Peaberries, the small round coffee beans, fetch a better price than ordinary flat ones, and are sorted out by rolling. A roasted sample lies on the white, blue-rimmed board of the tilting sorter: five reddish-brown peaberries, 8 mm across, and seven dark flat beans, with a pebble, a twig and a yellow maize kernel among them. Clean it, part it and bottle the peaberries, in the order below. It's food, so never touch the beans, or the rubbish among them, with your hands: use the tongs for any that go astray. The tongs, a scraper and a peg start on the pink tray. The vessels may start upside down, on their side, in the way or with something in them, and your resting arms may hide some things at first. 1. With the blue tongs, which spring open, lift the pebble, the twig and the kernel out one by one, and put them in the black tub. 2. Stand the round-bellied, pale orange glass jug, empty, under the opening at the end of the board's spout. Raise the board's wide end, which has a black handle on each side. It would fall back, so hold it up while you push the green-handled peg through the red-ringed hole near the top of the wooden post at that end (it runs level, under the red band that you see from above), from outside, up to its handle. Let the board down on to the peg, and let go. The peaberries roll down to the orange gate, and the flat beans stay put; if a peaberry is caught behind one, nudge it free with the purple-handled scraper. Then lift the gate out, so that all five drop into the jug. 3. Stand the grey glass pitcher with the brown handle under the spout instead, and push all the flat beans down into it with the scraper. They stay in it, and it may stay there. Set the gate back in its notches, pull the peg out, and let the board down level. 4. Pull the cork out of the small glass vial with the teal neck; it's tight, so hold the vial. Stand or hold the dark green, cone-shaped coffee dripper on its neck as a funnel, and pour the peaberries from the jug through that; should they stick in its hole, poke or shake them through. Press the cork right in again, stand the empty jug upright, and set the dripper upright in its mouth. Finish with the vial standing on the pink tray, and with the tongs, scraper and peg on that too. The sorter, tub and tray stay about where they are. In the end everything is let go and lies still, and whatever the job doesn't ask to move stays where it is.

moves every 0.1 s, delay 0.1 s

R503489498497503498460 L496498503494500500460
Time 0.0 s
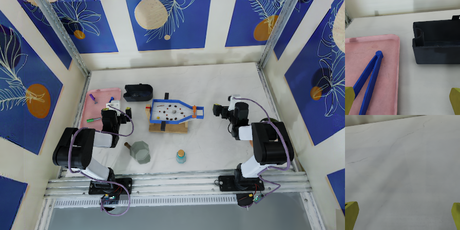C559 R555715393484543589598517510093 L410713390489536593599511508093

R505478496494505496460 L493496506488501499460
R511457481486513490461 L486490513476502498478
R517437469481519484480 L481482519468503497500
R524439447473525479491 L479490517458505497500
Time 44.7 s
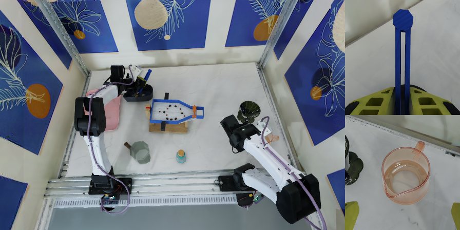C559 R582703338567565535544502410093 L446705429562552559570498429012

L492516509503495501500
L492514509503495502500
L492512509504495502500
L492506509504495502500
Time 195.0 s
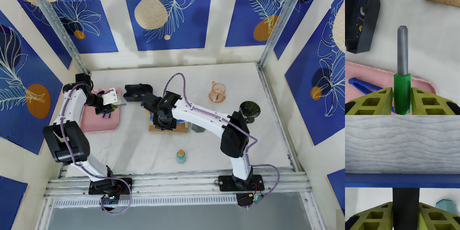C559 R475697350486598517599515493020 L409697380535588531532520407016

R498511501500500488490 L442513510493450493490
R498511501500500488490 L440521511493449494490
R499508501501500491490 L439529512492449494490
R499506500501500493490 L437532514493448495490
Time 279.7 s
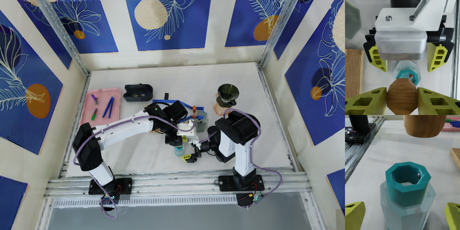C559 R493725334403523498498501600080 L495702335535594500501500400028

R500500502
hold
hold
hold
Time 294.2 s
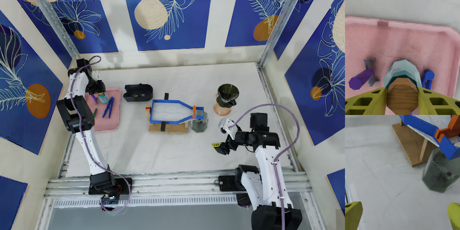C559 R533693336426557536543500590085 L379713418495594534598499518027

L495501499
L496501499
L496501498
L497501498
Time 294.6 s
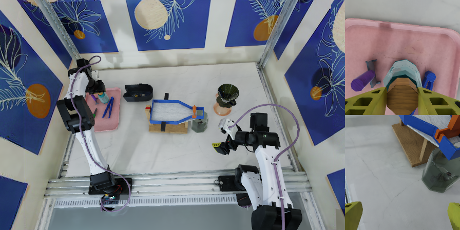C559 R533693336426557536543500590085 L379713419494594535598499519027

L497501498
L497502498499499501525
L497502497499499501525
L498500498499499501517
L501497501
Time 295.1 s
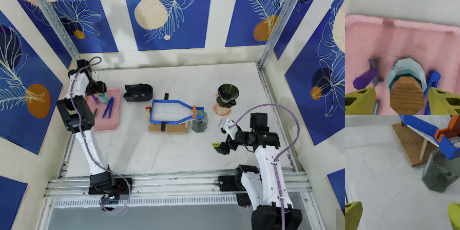C559 R533693336426557536543500590085 L378714418492594533598501520051

L502496502
L503496502
L503496502
L503496502
L503488499
L503480496
L505469488504500500500
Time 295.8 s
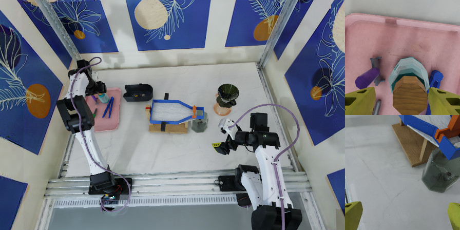C559 R533693336426557536543500590085 L377714418491594533598502521051

L507459480507500500500
L512451463515500502500
L515444455524499504500
L517450448533499506500
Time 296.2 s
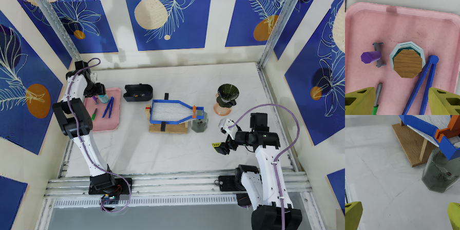C559 R533693336426557536543500590085 L380708408490593535598502521051

L516455451541499508500
L512465466538499507500
L507469483534500507500
L501471505526500505500
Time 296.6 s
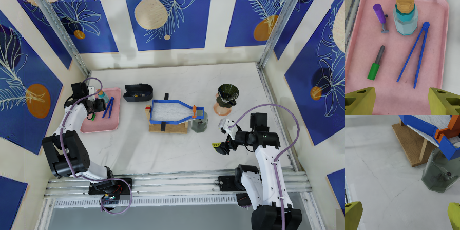C559 R533693336426557536543500590085 L386701385484580558597502524051

L500477511518501503500
L499481512512501502500
L500485508509501501500
L501489505507501501500
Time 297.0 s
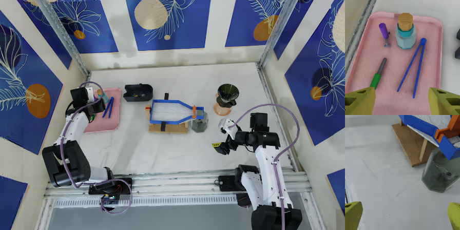C559 R533693336426557536543500590085 L386697386482571568597501524051

L502490504506501500500
L502491502505501500500
L502492502504501500500
L501495501
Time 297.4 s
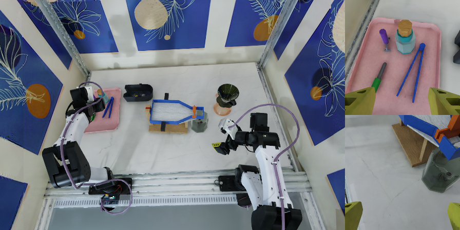C559 R533693336426557536543500590085 L386695387482567571597501524051

hold
L501502499
L500502499
hold
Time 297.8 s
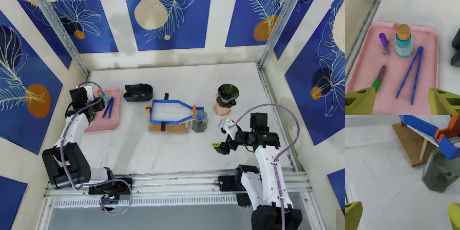C559 R533693336426557536543500590085 L386694387482566573597500523051

hold
hold
hold
hold
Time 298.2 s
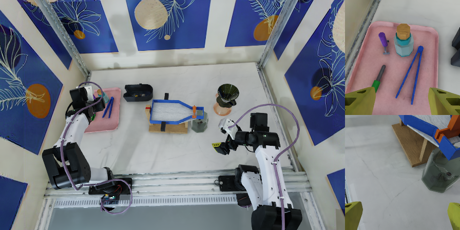C559 R533693336426557536543500590085 L386694387482566573597500523051

hold
hold
hold
hold
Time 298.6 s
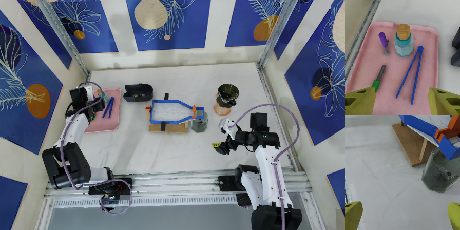C559 R533693336426557536543500590085 L386694387482566573597500523051

hold
hold
hold
hold
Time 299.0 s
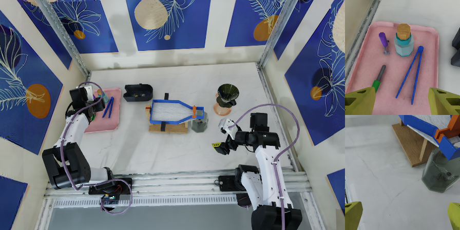C559 R533693336426557536543500590085 L386694387482566573597500524051

done
